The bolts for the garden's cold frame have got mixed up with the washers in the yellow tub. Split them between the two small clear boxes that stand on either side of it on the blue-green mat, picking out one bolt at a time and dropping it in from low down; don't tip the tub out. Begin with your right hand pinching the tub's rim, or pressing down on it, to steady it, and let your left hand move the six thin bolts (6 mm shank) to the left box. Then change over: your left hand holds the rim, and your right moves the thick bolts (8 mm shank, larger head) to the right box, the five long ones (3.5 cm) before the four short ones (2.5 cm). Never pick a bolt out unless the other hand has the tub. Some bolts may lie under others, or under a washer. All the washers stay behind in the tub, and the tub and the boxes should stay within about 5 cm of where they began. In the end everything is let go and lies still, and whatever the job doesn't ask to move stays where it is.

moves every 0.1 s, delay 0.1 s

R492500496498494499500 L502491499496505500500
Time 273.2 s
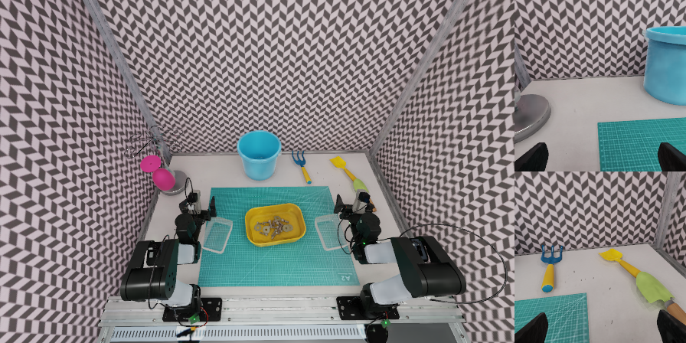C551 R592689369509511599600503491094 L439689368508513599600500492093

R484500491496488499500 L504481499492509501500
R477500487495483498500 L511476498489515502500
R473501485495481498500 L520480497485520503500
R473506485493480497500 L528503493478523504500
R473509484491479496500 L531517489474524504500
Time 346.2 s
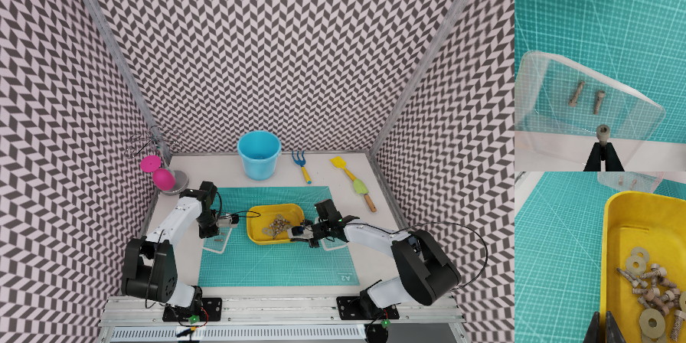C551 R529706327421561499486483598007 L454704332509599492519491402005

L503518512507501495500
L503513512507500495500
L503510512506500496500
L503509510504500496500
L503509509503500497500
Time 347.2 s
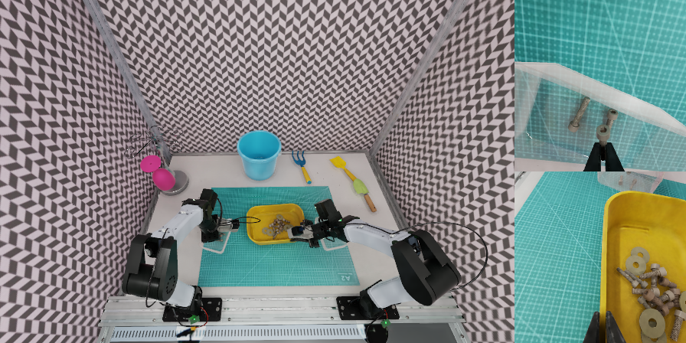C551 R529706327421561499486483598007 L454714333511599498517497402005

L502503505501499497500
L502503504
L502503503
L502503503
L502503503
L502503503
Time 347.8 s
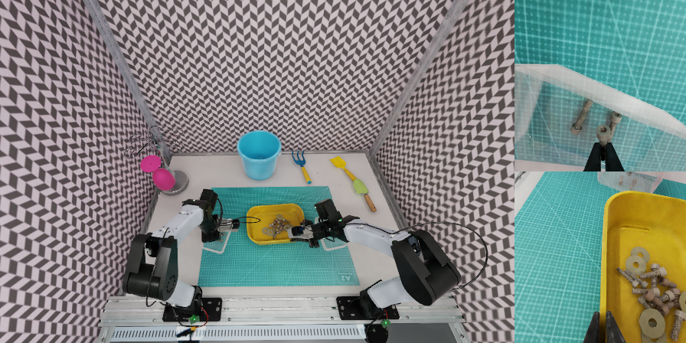C551 R529706327421561499486483598007 L454714334511599499517497402005

L501502502
hold
hold
hold
hold
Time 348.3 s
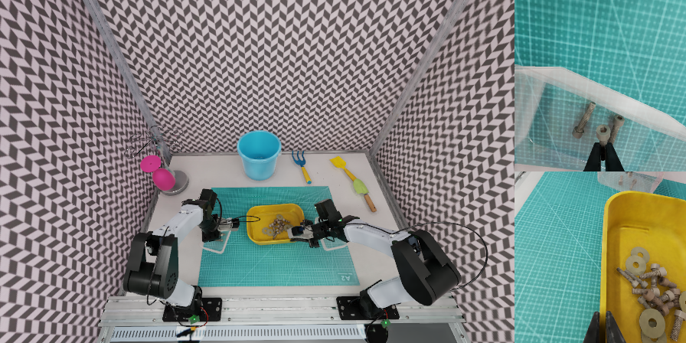C551 R529706327421561499486483598007 L454715335513599499518497402005

hold
L500500500500501500514
L500500500500501500506
hold
hold
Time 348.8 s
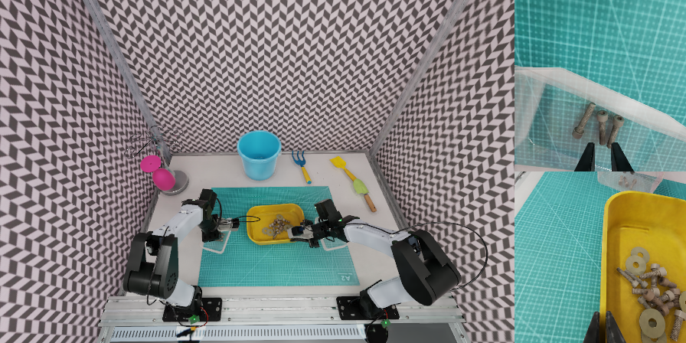C551 R529706327421561499486483598007 L454715335513599499517497402013

hold
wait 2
L500482500500497501500
L500463500499495501500
L506445501498488503500
L512432501498482505500
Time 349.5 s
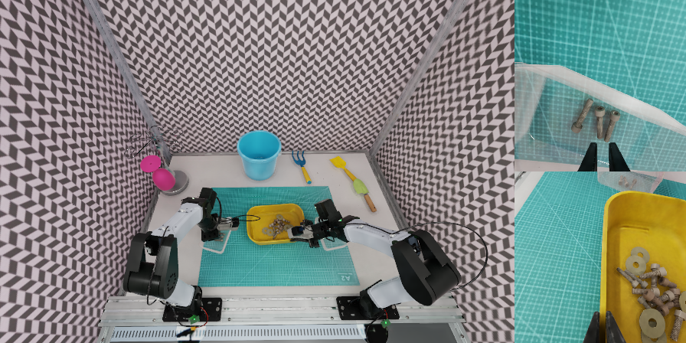C551 R529706327421561499486483598007 L454711335513599498519495402011

L524446494496479506500
L531463487493478507500
L530479484492478508500
L531488488492477508500
L534494493494476508500
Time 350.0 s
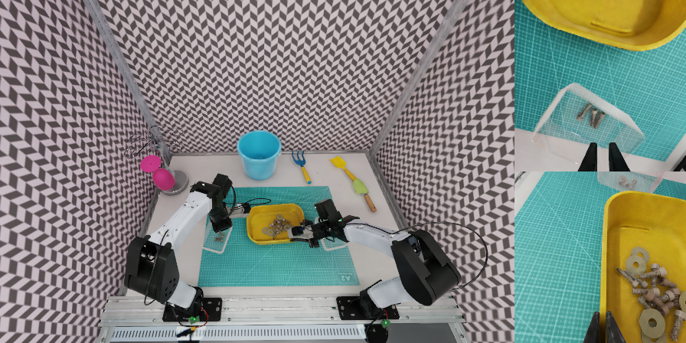C551 R529706327421561499486483598007 L467694335511599497537493407011

L535496496495477507500
L537495498496477507495
L538494499497476507495
L538494499497477506495
L538495498497478506500
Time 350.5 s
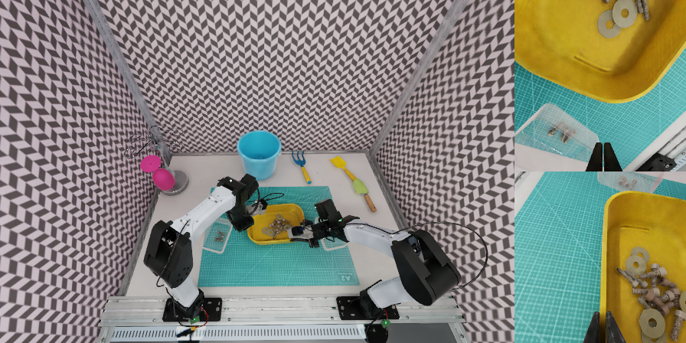C551 R529706327421561499486483598007 L484694334507599490556488418001

L538496498496478506500
L539497497496478505500
L538506496495478504500
L535514494495478504500
L531519495495479504500
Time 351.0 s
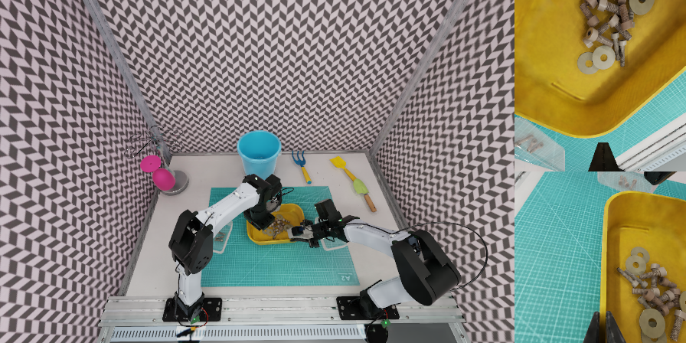C551 R529706327421561499486483598007 L501696333505599485573486434000

L522525497497483503500
L515525501499487501500
L510524502501490500500
L506524501501493501500
L505520502501495501500
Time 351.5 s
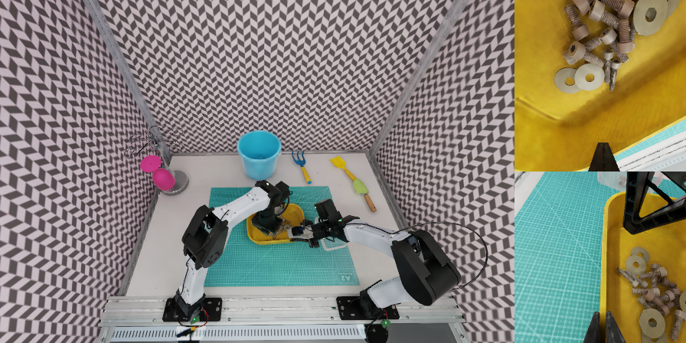C551 R529706327421561499486483598007 L507705332506598480584484447000

L505517502501497501500
L504514502
L502513501
L501513500
L501512500
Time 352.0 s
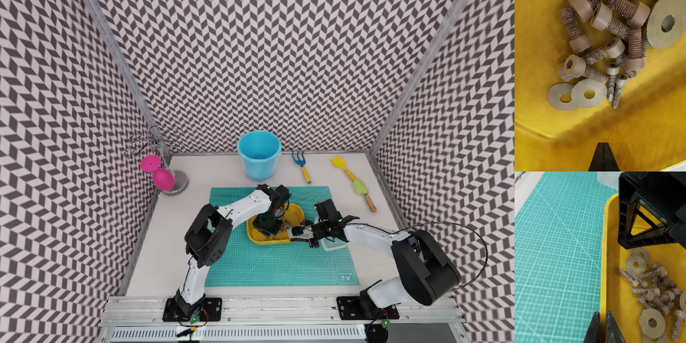C551 R529706327421561499486483598007 L508711332507598480585484449000

L501512500
L501512500
L501509500
L501507500
L500504500
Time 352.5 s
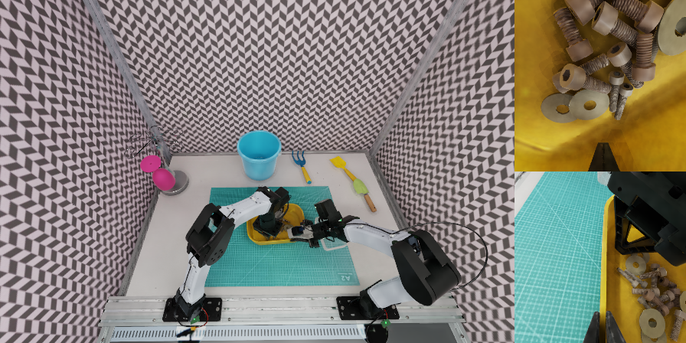C551 R529706327421561499486483598007 L508714333507598480585484450000

L500503499
L499503499
L499503498
L499503498
L499503498
L500502499
L500502499
L500502499
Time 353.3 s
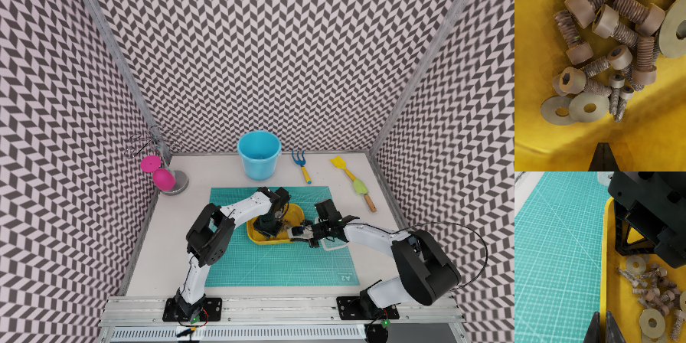C551 R529706327421561499486483598007 L508715333507598481585484450000

L500502499
L500502499
L499502499
hold
hold
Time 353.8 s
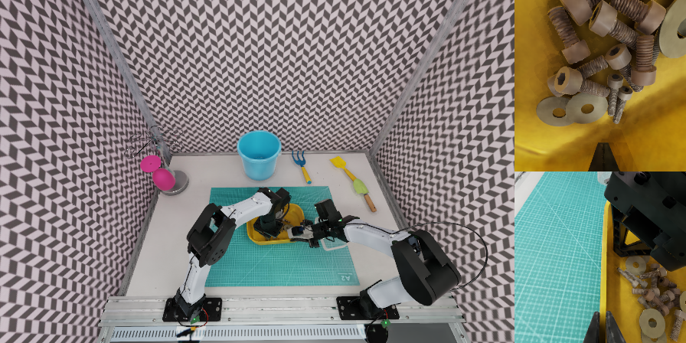C551 R529706327421561499486483598007 L509715332507598480585484450000

L498500501
hold
L499504500
L500507500
L500510500
L500511500
L500511500
L501510500
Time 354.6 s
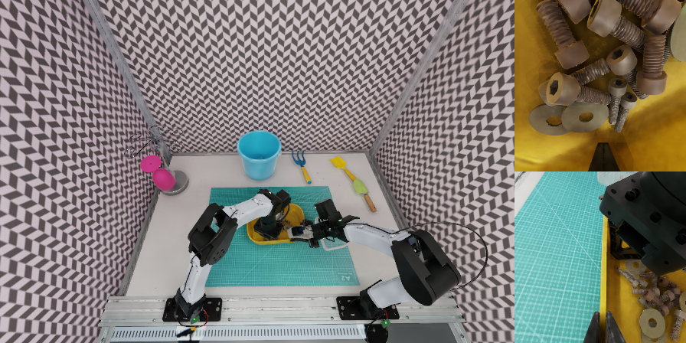C551 R529706327421561499486483598007 L509718332506598480586485451000

L501506500
L500503499
L504503499
L507503500
L511502500
L514502500
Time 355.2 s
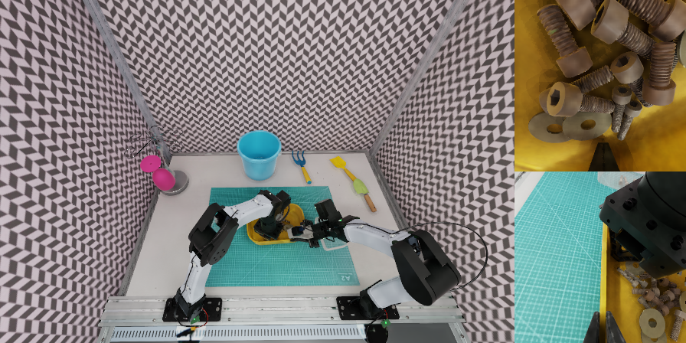C551 R529706327421561499486483598007 L509719332506598481586486451000

L516502501
L516502501
L516501501
L516501501
L516501501
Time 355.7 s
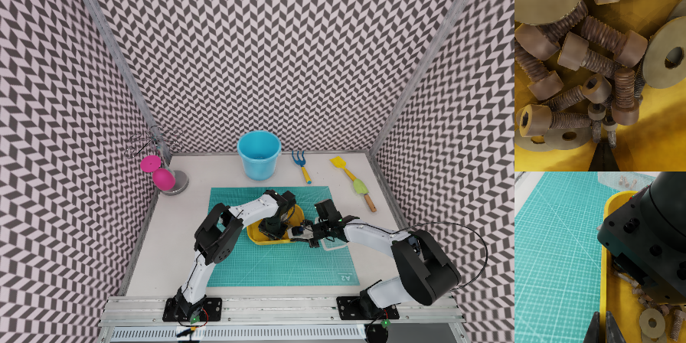C551 R529706327421561499486483598007 L513719333504598482586487450000

L515501501
L512491500
L509481500
L496470500500503500500
L484461500501506502500
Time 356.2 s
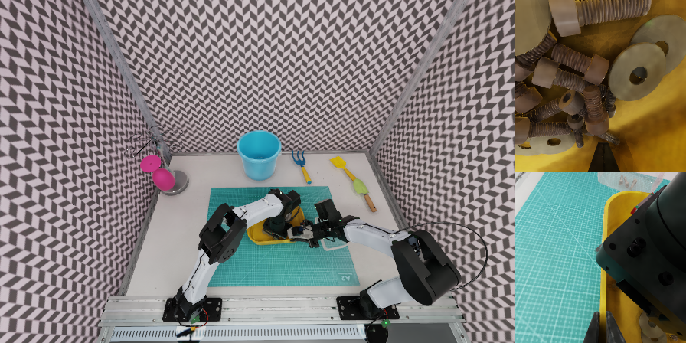C551 R529706327421561499486483598007 L517717333504598482586487450000

L472461504503512504500
L465456512506516505500
L478469515508516503515
L491484514507514503515
L501497510506511502511
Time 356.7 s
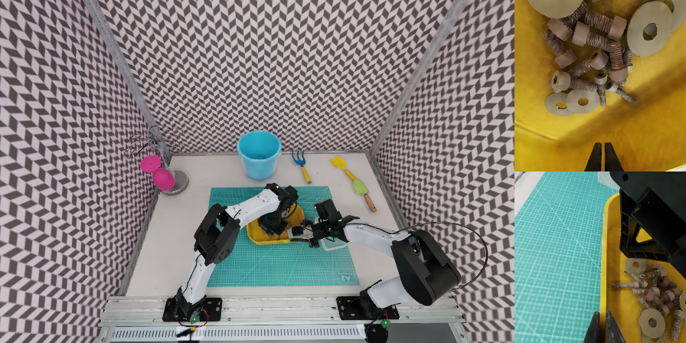C551 R529706327421561499486483598007 L510710334497598483579492440009

L505502508505510502500
L505504506503508502500
L507505506503505501500
L508503507503503499500
L509502507503503498500
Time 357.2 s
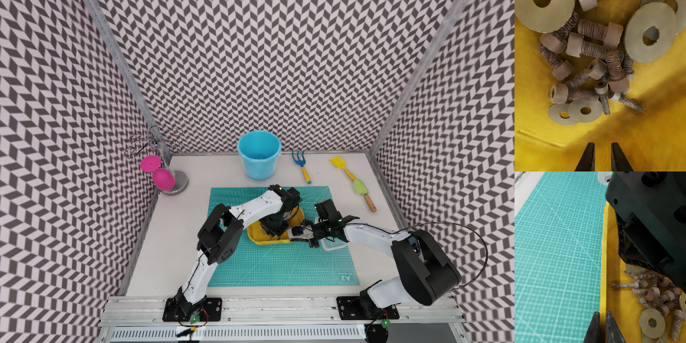C551 R529706327421561499486483598007 L511712335492599485575496434014

L509502507503502498500
L509503506503502499500
L509502506503502499500
L508500506503502499500
L506497506502501499500
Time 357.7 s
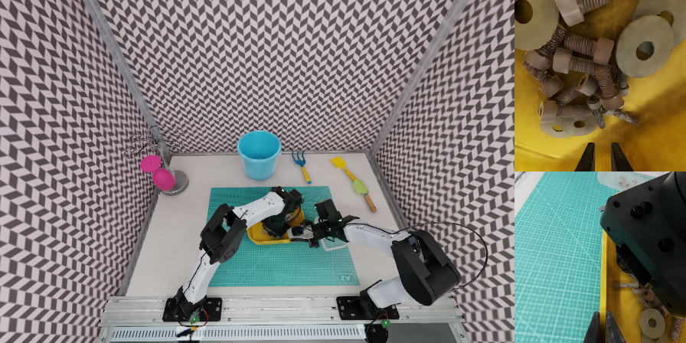C551 R529706327421561499486483598007 L512715335492599486574496432014

L504496506
L503495506
L502496505
L502496505
L502496505
L502496505
L502496505
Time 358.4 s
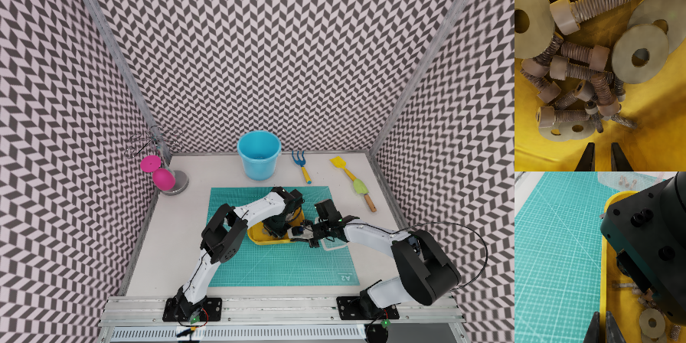C551 R529706327421561499486483598007 L513715335492599487574496432014

L501496504
L500497503
L500497503
L500497503
L500497503
L500497503
L499498502
L499498502
L499498502
L499498502
L499498502
L498501503
L497504503
L497508503
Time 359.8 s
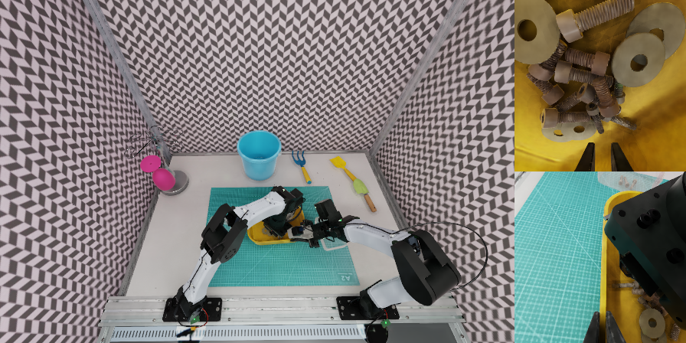C551 R529706327421561499486483598007 L514715336493599488573497432014

L497512503
L497515502
L497516501
L497514501
L497511501
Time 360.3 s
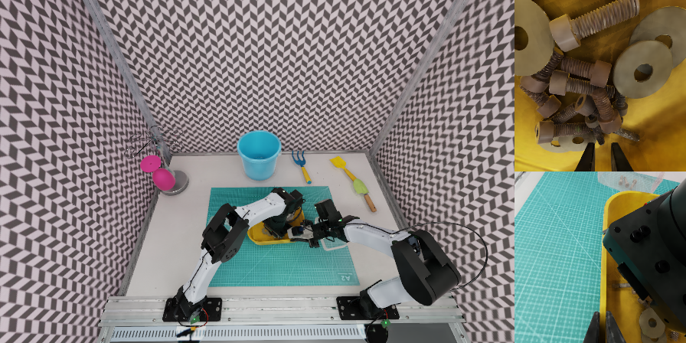C551 R529706327421561499486483598007 L514718336493599488573497432014

L497508501
L497508501
L497507501500501500495
L497507501500501500495
L497507500500501500494
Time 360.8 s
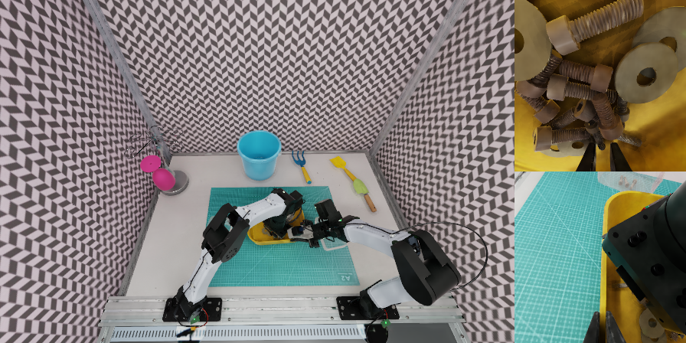C551 R529706327421561499486483598007 L514718336493599489573498432012

L497507500500500499495
L497507500499500499495
L497507500499500499495
L498507499
L498507499
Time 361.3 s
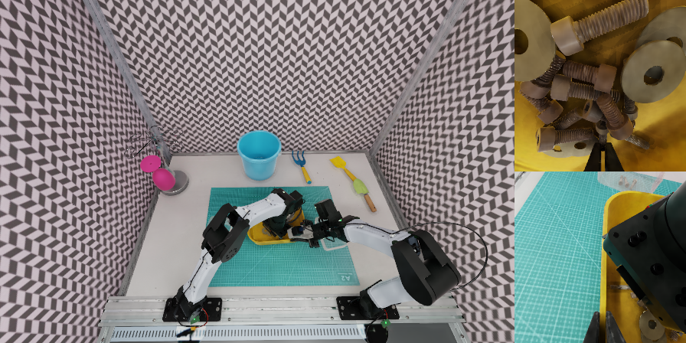C551 R529706327421561499486483598007 L514718337492599489573498431004

L497492500499500499506
L495478502
L493456504501494498500
L491435506503489496500
L476427507505484495500
L461425505506480494500
L465449500504484496500
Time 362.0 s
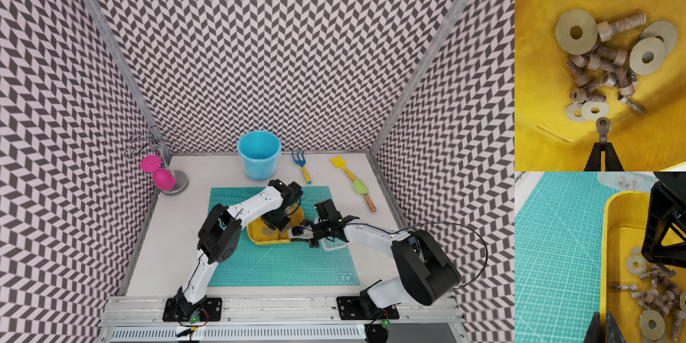C551 R529706327421561499486483598007 L511704340495600492578498438004

L476476497501490498500
L489498493498495500500
L496505493498498501500
L498501495
L499499497
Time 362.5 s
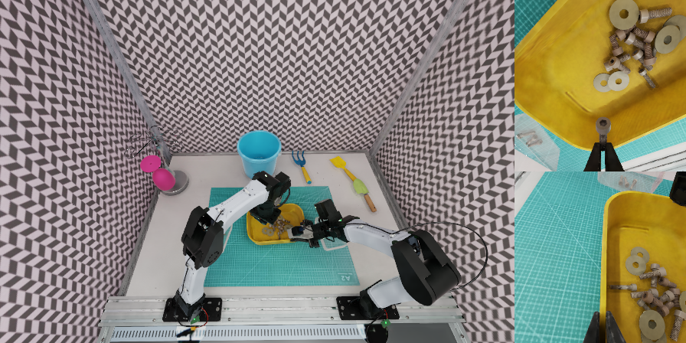C551 R529706327421561499486483598007 L504695340498600494584498446004

L500499496
L500499497
L499499497
L500499496
L500499496
L499499497
L499499497
L500499497
L500499496
L500499496
L489495497500496498500
L477490497501493498500
L464488498503490497500
L457484501506487494500
L459485503507487494500
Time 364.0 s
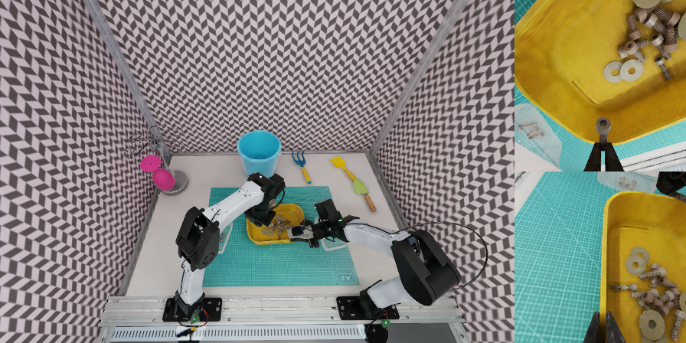C551 R529706327421561499486483598007 L496696338497600492587499451004

L460489504508488494500
L462493505508488495500
L460495504508488495500
L458493505508488495500
L457493505509489496500
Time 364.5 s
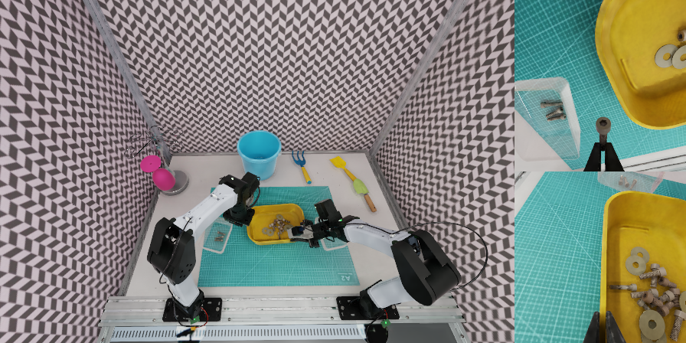C551 R529706327421561499486483598007 L478694338501600497594498467004

L458495505509490496500
L462505504509490497500
L465515505509490497500
L470520505509491498500
L481524507509492498500
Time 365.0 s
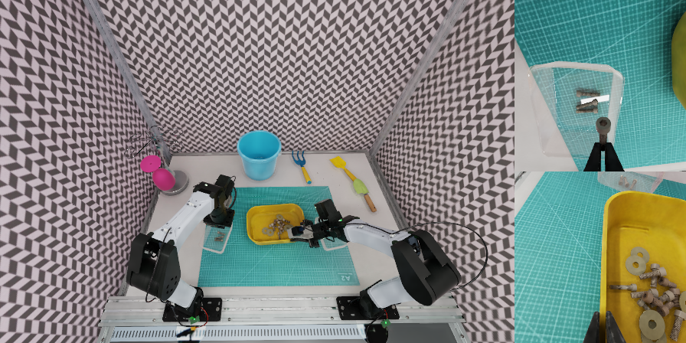C551 R529706327421561499486483598007 L461698337503600502599498484004

L491522509510494498500
L498519511510495497500
L499515511510494497500
L500510511510494498500
L499508510508495498500
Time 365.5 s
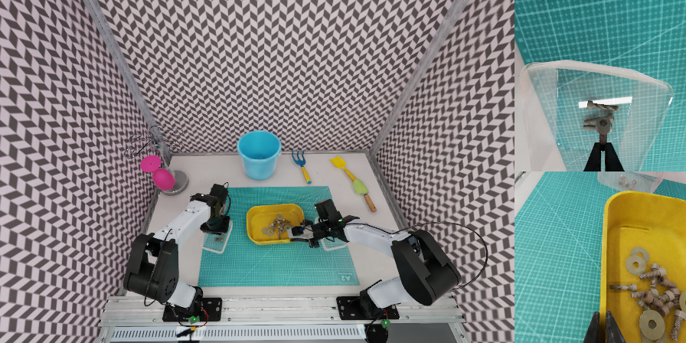C551 R529706327421561499486483598007 L457708337503600505599498490004

L499506509507497498500
L499505508506498498500
L499507505505498499500
L499508504504498499500
L499509504503498499500
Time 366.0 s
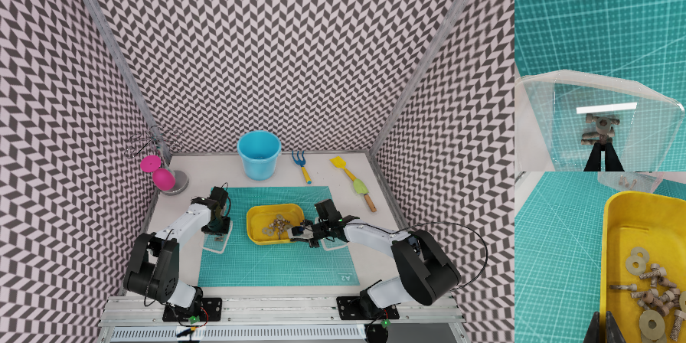C551 R529706327421561499486483598007 L458712338503599509600497491004

L499506504503498499500
L499505503503498499500
L498503502502498500500
L498502502
L498501502
